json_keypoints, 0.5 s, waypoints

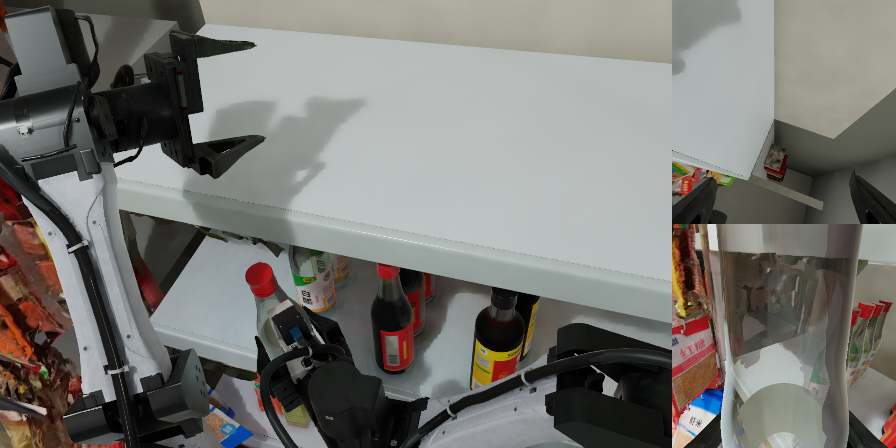R 189 163 218, 82 57 -4, 57 -81 10, 66. L 267 164 524, 63 -75 -22, 32 -1 95, 91. Camera -251 -21 867, 69 15 -71, 11 -99 -11
{"right": {"points": [90.3, 93.8, 223.7, 163.9, 197.5, 214.2, 213.3, 127.6, 222.7]}, "left": {"points": [192.0, 253.4, 550.7, 285.4, 163.4, 576.6, 249.3, 164.5, 471.2]}}

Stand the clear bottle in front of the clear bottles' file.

{"right": {"points": [96.7, 109.9, 196.8, 194.3, 183.1, 192.9, 214.1, 142.7, 190.0]}, "left": {"points": [200.9, 259.4, 543.0, 301.2, 175.2, 562.5, 259.1, 175.3, 458.9]}}
